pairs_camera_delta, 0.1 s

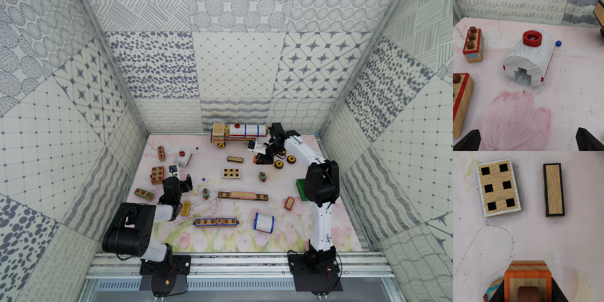R 168 47 973, -49 44 75, 22 -77 60, 31. L -240 135 940, -9 -43 90, 99 -11 4, 87. Camera 894, 0 -63 -78

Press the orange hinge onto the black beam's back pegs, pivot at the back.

R: position x=-1 y=+26 z=-32 rotation rx=-0.2 ry=-1.8 rz=-2.4 grip=-31 | L: position x=+0 y=+0 z=+0
